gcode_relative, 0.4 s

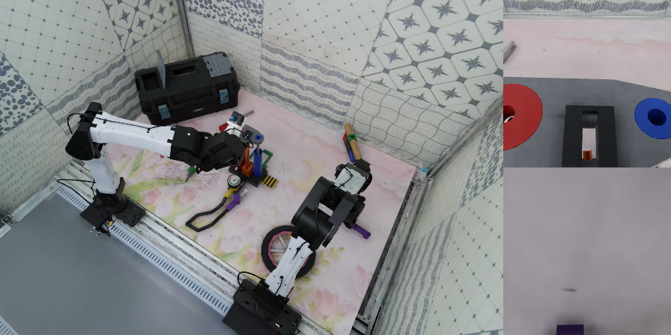R 384 -409 22, -2 -38 -92, 100 -9 1, 34. L 328 -3 235, 86 -1 -51, -1 -100 0, 30. Camera -131 -339 964, 46 30 -84, 54 -84 0

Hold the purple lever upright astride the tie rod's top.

T1 G91 G1 X0.3 Y-0.5 Z-0.1 A0.0 B0.0 C0.0 S34.0
T2 G91 G1 X0.3 Y0.2 Z-0.3 A0.0 B0.0 C0.0 S0.0
